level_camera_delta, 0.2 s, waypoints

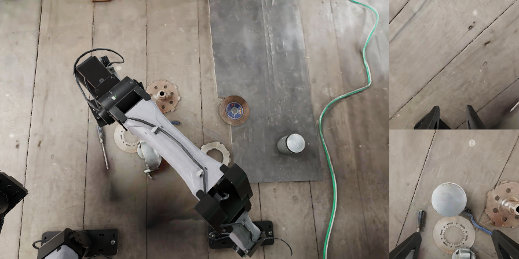R -114 660 194, -16 95 28, 90 3 43, 89. L -346 634 -32, -21 96 19, 66 0 75, 34. Camera 768, 13 97 19, 99 -13 0

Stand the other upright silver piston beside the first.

R488494504503502497501 L501500501499501500501
